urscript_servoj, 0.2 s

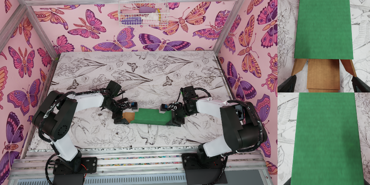R joints 12 84 33 -25 -34 -68, 222 -161 30, 8 59 -81, 99 -11 2, 67. L joints -32 100 52 -25 30 60, 245 53 36, -5 -57 -82, -99 11 -1, 91. Camera -156 9 877, 54 -2 -84, -4 -100 0
servoj([0.2151, 1.4593, 0.5782, -0.4318, -0.5867, -1.1807]) # right
rq_move(68) # right
servoj([-0.5525, 1.7495, 0.9099, -0.4314, 0.5303, 1.0522]) # left
rq_move(1) # left

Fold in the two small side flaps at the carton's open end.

rq_move(80) # right
servoj([-0.5781, 1.7552, 0.9114, -0.4032, 0.5214, 1.0205]) # left
